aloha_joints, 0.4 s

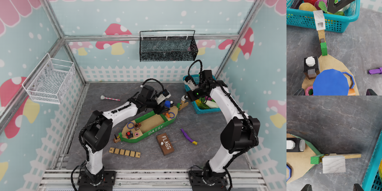R joints 3 101 93 -54 -13 -23, 430 -244 199, 44 25 -86, 50 -87 0, 44. L joints -38 110 82 -6 30 18, 372 -91 183, 26 -83 -50, -95 -31 2, 65. Camera -118 47 886, 63 0 -78, 0 -100 0
[-0.666, 1.924, 1.427, -0.106, 0.516, 0.318, 0.70, 0.054, 1.765, 1.629, -0.944, -0.229, -0.409, 0.48]

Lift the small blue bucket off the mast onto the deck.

[-0.680, 1.964, 1.452, -0.079, 0.478, 0.301, 0.70, 0.054, 1.765, 1.629, -0.944, -0.229, -0.409, 0.48]
